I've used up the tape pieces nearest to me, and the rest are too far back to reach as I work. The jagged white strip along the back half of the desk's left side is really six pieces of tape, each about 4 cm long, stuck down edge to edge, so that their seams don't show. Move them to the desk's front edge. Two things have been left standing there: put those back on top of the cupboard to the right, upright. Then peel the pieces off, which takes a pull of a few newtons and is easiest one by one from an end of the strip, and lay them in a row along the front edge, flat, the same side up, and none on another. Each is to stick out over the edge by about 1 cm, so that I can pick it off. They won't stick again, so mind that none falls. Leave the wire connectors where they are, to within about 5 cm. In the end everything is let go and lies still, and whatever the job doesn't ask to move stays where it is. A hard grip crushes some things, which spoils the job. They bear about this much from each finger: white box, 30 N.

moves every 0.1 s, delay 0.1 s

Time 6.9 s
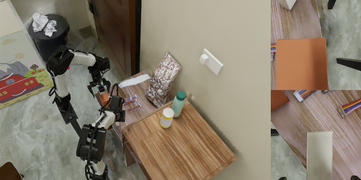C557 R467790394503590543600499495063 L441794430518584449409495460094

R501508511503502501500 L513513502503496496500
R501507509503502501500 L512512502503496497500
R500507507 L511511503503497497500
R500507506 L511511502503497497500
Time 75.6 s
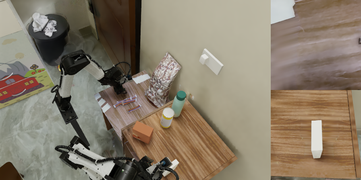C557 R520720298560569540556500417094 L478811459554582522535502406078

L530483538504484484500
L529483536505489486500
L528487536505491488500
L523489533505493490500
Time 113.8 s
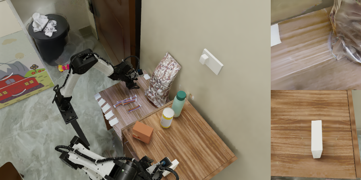C557 R520720298560569540556500417094 L502805466568572514523497403070

L514510546503480500500
L509512540503485501500
L507513535503488501500
L506512532503490501500
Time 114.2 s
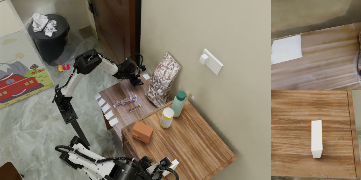C557 R520720298560569540556500417094 L506808474566572521534497406070

L506509528503492500500
L506507526503493500500
L506506525503493500500
L506506524504493500500
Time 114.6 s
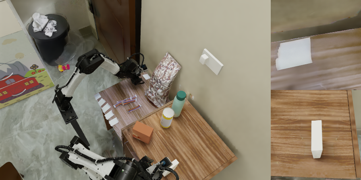C557 R520720298560569540556500417094 L507810478565573522536497407070

L505507523504493500500
L504507523503493500500
L503506521503493500500
L502504520503494500500
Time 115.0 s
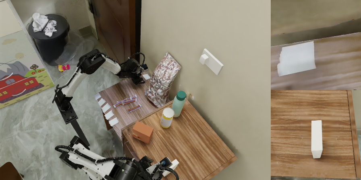C557 R520720298560569540556500417094 L509812480565573523536497407070

L502502518504494500500
L502502517504494500500
L502502517504494500500
L502502517504494500500
L501502515503495500500
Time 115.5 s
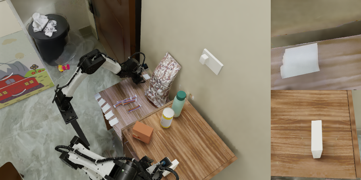C557 R520720298560569540556500417094 L509812481564573524538498407070

L500501511502496500500
L500499506501497499500
L501498503
L502498500
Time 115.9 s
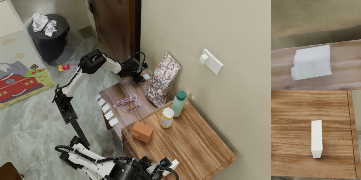C557 R520720298560569540556500417094 L508813484562573528542499409070

L503497500
L503497499
L503498500
L502498500
L502498500
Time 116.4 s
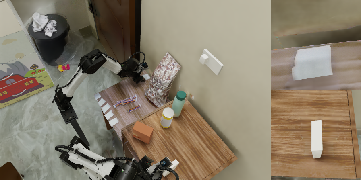C557 R520720298560569540556500417094 L508813484563573528542499409070

L502498499
hold
hold
hold
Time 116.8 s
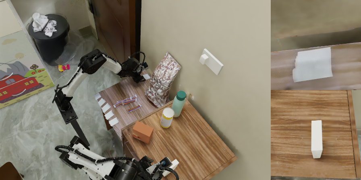C557 R520720298560569540556500417094 L509812484563572529542499409070

L505503503
L509507507
L512510510
L510513509
L506514507
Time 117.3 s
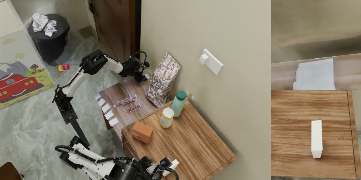C557 R520720298560569540556500417094 L513813487565570530542500409070

L503513505499501503500
L499511503499501504500
L496512501498500504500
L494514500498500504500
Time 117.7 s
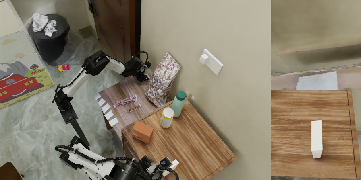C557 R520720298560569540556500417094 L516815489566569530542500409070

L493514499498500504500
L493516500498500504500
L494515500498500504500
L495513501499501503500
